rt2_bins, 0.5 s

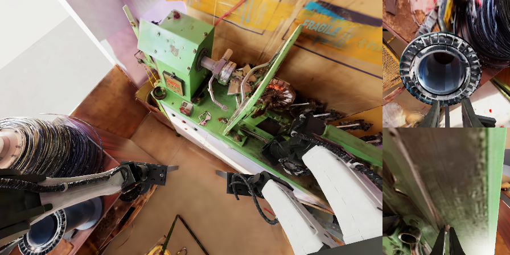R 143 -285 110, 9 0 -100, -73 68 -6, 6. L -190 500 259, -2 13 -99, 96 27 2, 28. Camera 57 -2 666, 28 8 -96, 10 -99 -5

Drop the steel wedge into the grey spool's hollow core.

0 127 129 131 128 128 126 245 128 128 129 128 128 128 179
